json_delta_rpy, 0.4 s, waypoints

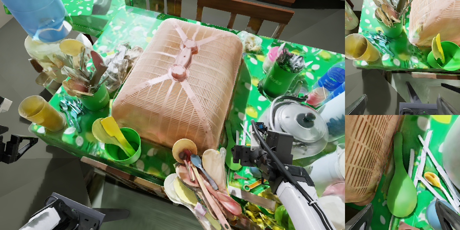R 429 -203 98, 47 23 -85, 32 -94 -8, 85. L 178 423 314, 56 -1 -83, 0 -100 1, 92. Camera 153 -18 768, 43 16 -89, 34 -94 0

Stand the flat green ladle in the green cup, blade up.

{"right": {"position": {"x": 0.1, "y": 14.2, "z": -86.2}, "rotation": {"roll": -4.5, "pitch": 1.2, "yaw": 1.3}, "grip": 0.93}}
